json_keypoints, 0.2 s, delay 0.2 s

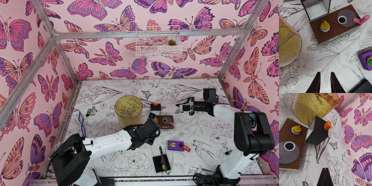R 397 -158 140, 35 85 -39, 74 0 67, 0. L 243 25 104, 52 -26 -82, -45 -89 0, 18. Camera -117 66 887, 64 0 -77, -2 -100 -2
{"right": {"points": [355.1, -260.4, 187.1, 389.5, -158.1, 133.6, 404.4, -158.1, 146.9]}, "left": {"points": [180.7, 56.0, 202.2, 234.3, 8.2, 104.2, 251.2, 41.9, 104.3]}}

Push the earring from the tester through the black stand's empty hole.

{"right": {"points": [351.3, -261.6, 185.4, 380.6, -157.1, 133.1, 395.9, -156.9, 146.1]}, "left": {"points": [219.0, 26.1, 197.5, 282.5, -22.4, 106.0, 297.6, 12.8, 105.7]}}
